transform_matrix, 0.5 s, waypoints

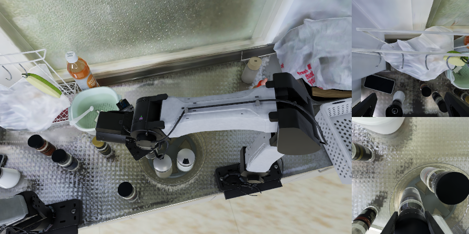R 128 -20 122, 26 8 -96, 40 -92 3, 37. L 280 361 299, 46 1 -89, 0 -100 -1, 95. Camera -107 -55 742, 43 -9 -90, -21 -98 0
right matrix: 0.880 0.400 0.258 0.128 0.392 -0.916 0.084 -0.020 0.270 0.027 -0.962 0.122; gripper: 0.037
left matrix: 0.890 0.003 0.457 0.280 -0.003 -1.000 0.012 0.361 0.457 -0.012 -0.889 0.299; gripper: 0.095

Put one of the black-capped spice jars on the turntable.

right matrix: 0.875 0.407 0.260 0.127 0.395 -0.913 0.101 -0.018 0.279 0.014 -0.960 0.111; gripper: 0.063
left matrix: 0.889 0.003 0.457 0.280 -0.003 -1.000 0.012 0.361 0.457 -0.012 -0.889 0.299
